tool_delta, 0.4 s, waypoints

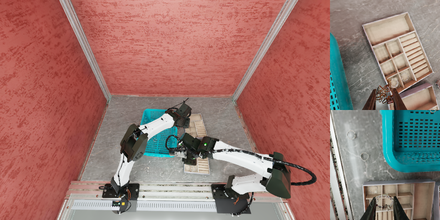R 110 758 270, -28 95 14, 10 -11 99, 27. L 133 762 503, 35 84 41, 92 -23 -33, 25. Camera 880, 0 77 63, 100 0 0

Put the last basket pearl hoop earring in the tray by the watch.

R479486516495513503496 L498528554509504490494
